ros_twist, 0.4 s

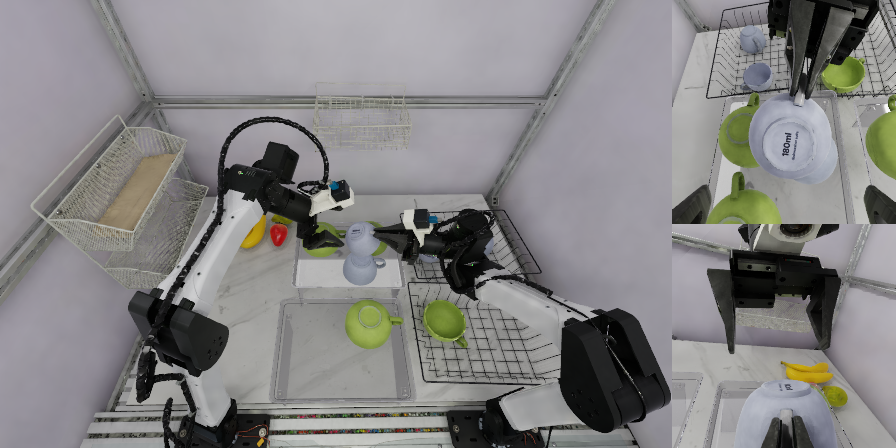R 345 -47 288, 23 97 1, 95 -22 23, 8. L 357 45 303, 8 -78 -62, -99 0 -14, 91. Camera -55 59 796, 64 -1 -76, -1 -100 1

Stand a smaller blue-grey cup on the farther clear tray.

right_twist: {linear: {x: 0.001, y: 0.000, z: -0.001}, angular: {x: 0.00, y: 0.01, z: 0.00}}
right_gripper: {position: 0.000}
left_twist: {linear: {x: 0.000, y: 0.000, z: 0.000}, angular: {x: 0.00, y: 0.00, z: 0.00}}
left_gripper: {position: 0.092}
